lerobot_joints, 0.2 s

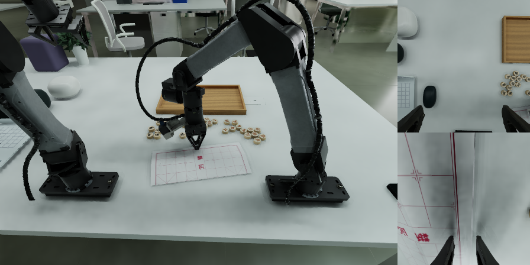R joints 58 118 81 -60 -7 -42, 164 -9 22, -17 -5 -98, 97 16 -18, 28. L joints 14 78 99 -83 6 11, 279 363 320, 48 2 -88, 3 -100 -1, 93. Camera -327 -45 480, 77 4 -64, 4 -100 -2
{"right_j1.pos": 58.2, "right_j2.pos": 118.1, "right_j3.pos": 80.6, "right_j4.pos": -60.4, "right_j5.pos": -6.6, "right_j6.pos": -41.9, "right_grip.pos": 30, "left_j1.pos": 13.9, "left_j2.pos": 77.7, "left_j3.pos": 99.0, "left_j4.pos": -83.3, "left_j5.pos": 5.7, "left_j6.pos": 11.3, "left_grip.pos": 100}

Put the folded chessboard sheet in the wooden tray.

{"right_j1.pos": 57.5, "right_j2.pos": 119.6, "right_j3.pos": 79.4, "right_j4.pos": -57.7, "right_j5.pos": -7.4, "right_j6.pos": -41.9, "right_grip.pos": 30, "left_j1.pos": 13.9, "left_j2.pos": 77.7, "left_j3.pos": 99.0, "left_j4.pos": -83.3, "left_j5.pos": 5.7, "left_j6.pos": 11.3, "left_grip.pos": 100}
